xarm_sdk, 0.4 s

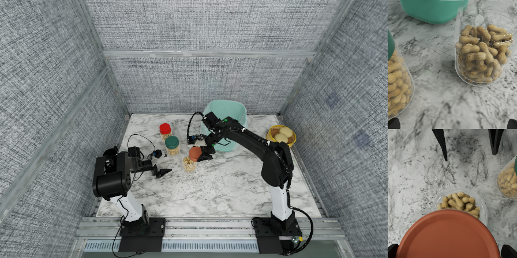R 306 57 170, -16 61 -78, 97 24 -1, 88. L 306 224 67, 35 -86 -38, -93 -37 -1, 93. Camera -121 71 876, 64 0 -77, 0 -100 0
right.set_servo_cartesian([306.4, 57.1, 169.7, -179.4, -38.8, 103.3])
right.set_gripper_position(802)
left.set_servo_cartesian([305.5, 224.1, 66.5, -179.2, -67.6, -68.7])
left.set_gripper_position(841)

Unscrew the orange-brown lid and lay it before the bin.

right.set_servo_cartesian([296.9, 20.4, 161.6, -179.1, -38.1, 87.5])
right.set_gripper_position(544)
left.set_servo_cartesian([344.1, 268.8, 85.6, -181.2, -67.6, -54.3])
left.set_gripper_position(850)
